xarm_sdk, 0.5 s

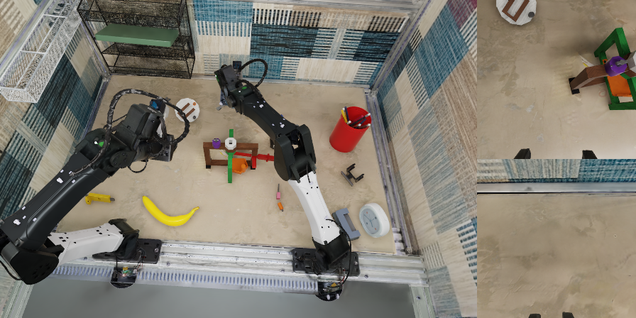R 560 6 117, 72 0 -69, -1 -100 -1, 13. L 240 177 258, 59 -22 -77, -18 -97 14, 33. Camera -184 -28 946, 49 1 -87, 6 -100 2
right.set_servo_cartesian([560.2, 6.4, 117.2, -179.2, -46.3, -0.9])
right.set_gripper_position(125)
left.set_servo_cartesian([240.5, 177.2, 257.9, 170.0, -38.2, -4.2])
left.set_gripper_position(308)

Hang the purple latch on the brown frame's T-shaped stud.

right.set_servo_cartesian([510.0, 29.6, 159.2, -179.4, -43.2, 13.4])
right.set_gripper_position(0)
left.set_servo_cartesian([247.0, 110.9, 281.0, 161.5, -38.5, -5.1])
left.set_gripper_position(312)
